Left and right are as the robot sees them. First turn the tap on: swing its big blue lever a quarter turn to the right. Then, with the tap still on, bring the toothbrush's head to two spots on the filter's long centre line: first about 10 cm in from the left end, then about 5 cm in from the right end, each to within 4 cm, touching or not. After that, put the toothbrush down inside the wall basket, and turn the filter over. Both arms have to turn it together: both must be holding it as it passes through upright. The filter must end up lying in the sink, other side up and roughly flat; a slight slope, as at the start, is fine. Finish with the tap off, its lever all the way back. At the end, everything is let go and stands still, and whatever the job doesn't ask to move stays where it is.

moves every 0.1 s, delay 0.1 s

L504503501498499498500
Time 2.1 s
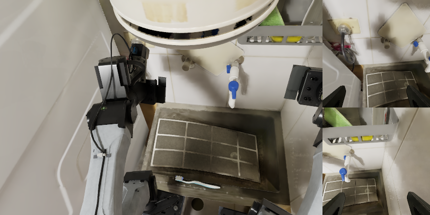C555 R571601333525554580595500470092 L475621361523553582596500472092

L509506501496497497500
L520514502492494493484
L527520503488490490484
L529525505485485488479
L527525507484482487486
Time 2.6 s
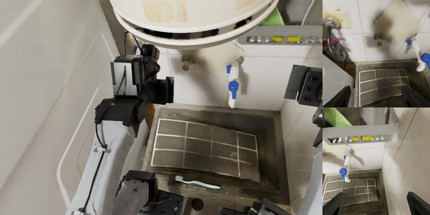C555 R571601333525554580595500470092 L484626361526559576596492473074

L515515506490483489493
L516510507491483488487
L523510508491483487487
L521507508493487490493
L523503510493486488486
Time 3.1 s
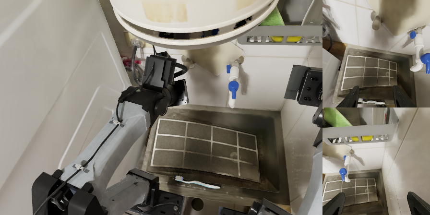C555 R571601333525554580595500470092 L494639361522573565597477493052

L528501512493485486486
L525498512495488488493
L527501511494487487487
L531501513493485486487
L528498512495488488493
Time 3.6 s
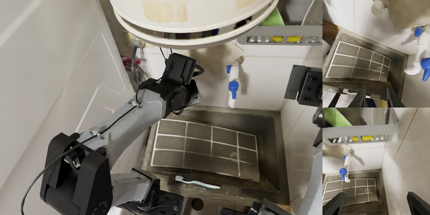C555 R571601333525554580595500470092 L503647361521580556594467511029

L529501511494487487486
L534502512493487486486
L530500512494489488493
R498506498499502502500 L532503510493489487493
R497512496498503504500 L538503511493489486493
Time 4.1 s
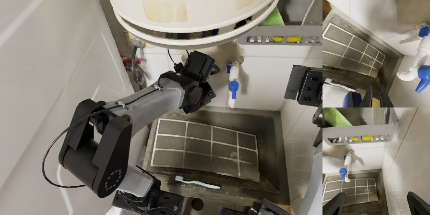C555 R571601333525554580595500470092 L512654363522585548587461530011

R498512496498503504500 L534500510495492488500
R494520493497506506495 L534500508496494490496
R491529490496509509495 L536497509499496492500
R492529489495510510500 L535496510500497493500
R494530488495512511500 L532495507501498495500
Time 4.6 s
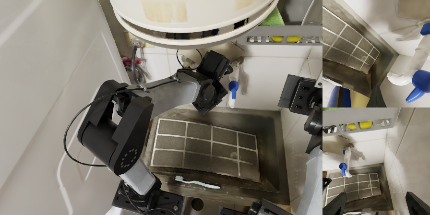C555 R568610331524560576594506465088 L523659364525587542581457540000

R493533487495513511500 L529493507502498495500
R492533487495512511500 L529491508503499496500
R493534487494513512492 L526491508503498497500
R493535487494514512492 L524491508504498498500
R493533487495513512500 L522490507504499498500
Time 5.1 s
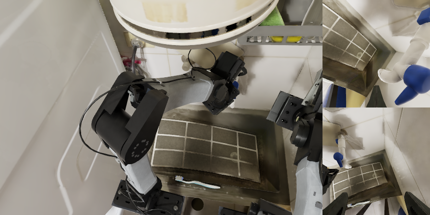C555 R565625326524571567587515453083 L532661363527587541579456542000

R492534487495514512495 L522490508504499498500
R492535487495514512495 L522490509504499498500
R492534488495513511500 L521490508504499498500
R493534487494514512500 L521490509503499498500
R492535487494514512500 L522490510503499498500
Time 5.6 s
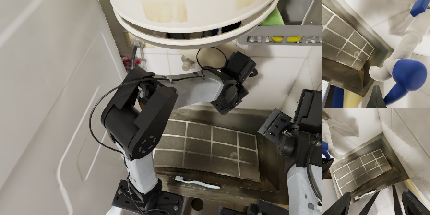C555 R561640321521580556576523439077 L537661363527587541579455542000

R492532488495513511500 L523488511504499498500
R491534488495513511492 L523487514504500497500
R491535489495514511492 L522486516504500497500
R492532491496513510500 L521486517504500497500
R492532492496513511500 L520485520505499497500
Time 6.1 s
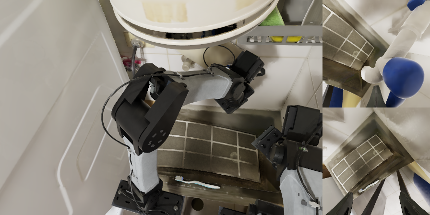C555 R556656315515588545561527426069 L542662364526588540580457542000

R491533493496514512500 L518484523505499496500
R489532493495512512500 L517484523505499496500
R484534495494512513493 L516483524505500496500
R481535499495512514493 L515484525506499497500
R482531499495512513500 L512484524506499497500
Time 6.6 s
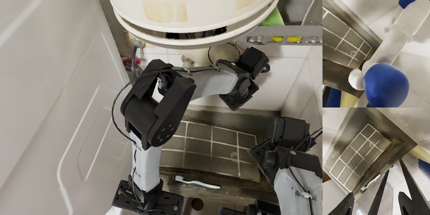C555 R553670312509593537546529416065 L546662367527588539580457542000

R481532498494513514500 L509484522505499497500
R479533501494514514500 L507484519505499498500
R480530500494512513500 L506485519505499498500
R479532498493513514495 L505485514506499498500
R478533500493514515495 L504484510506499498500
